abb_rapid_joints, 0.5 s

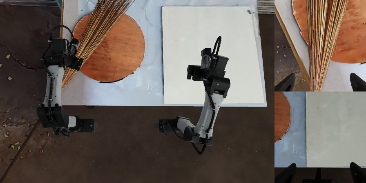R joints -13 77 98 -84 -7 -10, 274 -339 308, 47 2 -88, 0 -100 -3, 94. L joints 3 91 78 -57 5 26, 359 304 163, 35 -7 -93, -39 -92 -7, 94. Camera 8 18 1278, 16 -6 -99, 0 -100 6
T_ROB_R: MoveAbsJ [-12.6,76.9,98.4,-84.2,-7.0,-10.3], vmax, fine, tool0;
T_ROB_R: g_MoveTo 94.0;
T_ROB_L: MoveAbsJ [2.8,90.9,78.5,-57.4,5.1,25.9], vmax, fine, tool0;
T_ROB_L: g_MoveTo 94.0;

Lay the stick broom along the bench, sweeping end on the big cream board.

T_ROB_L: MoveAbsJ [1.4,94.8,77.2,-52.8,4.3,30.3], vmax, fine, tool0;
